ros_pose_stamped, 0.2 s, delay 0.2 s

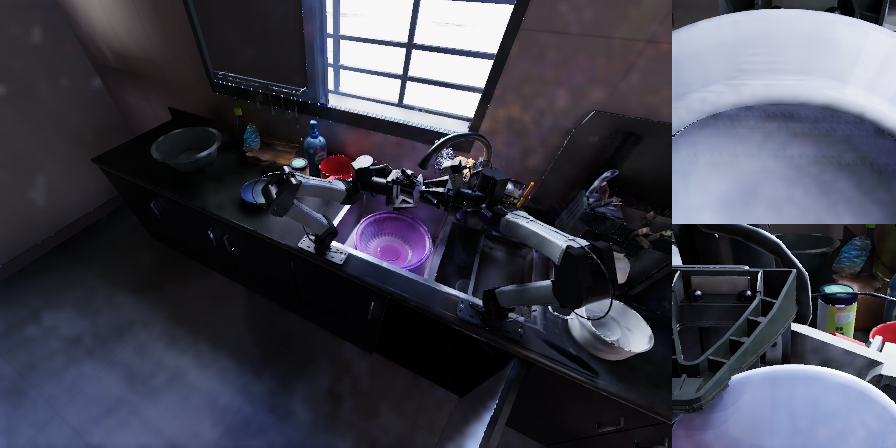R 168 16 508, 1 100 -8, 100 -1 1, 44. L 137 36 498, -2 -99 12, 1 12 99, 82. Camera -573 -56 1068, 61 33 -73, 47 -88 -1
right_pose: {position: {x: 0.1683, y: 0.0159, z: 0.5079}, orientation: {x: -0.520, y: -0.520, z: -0.483, w: 0.476}}
right_gripper: {position: 0.0436}
left_pose: {position: {x: 0.1368, y: 0.0356, z: 0.4976}, orientation: {x: 0.664, y: -0.002, z: -0.011, w: 0.748}}
left_gripper: {position: 0.0823}

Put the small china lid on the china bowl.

right_pose: {position: {x: 0.1684, y: 0.0153, z: 0.4976}, orientation: {x: -0.536, y: -0.519, z: -0.467, w: 0.475}}
right_gripper: {position: 0.0423}
left_pose: {position: {x: 0.1347, y: 0.0347, z: 0.4963}, orientation: {x: 0.666, y: -0.004, z: -0.016, w: 0.746}}
left_gripper: {position: 0.0762}
